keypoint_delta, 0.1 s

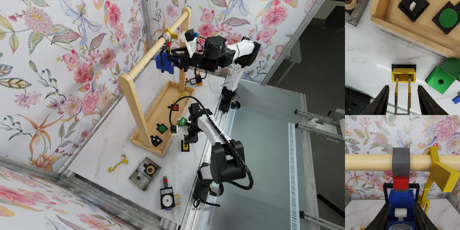R -4 387 582, -92 1 40, 40 -1 92, 39. L 69 776 364, -32 95 -1, 1 2 100, 49. Camera 883, -1 83 56, 100 1 0

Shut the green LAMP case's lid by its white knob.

R501501501498503495501500503 L500500500500501504500500495
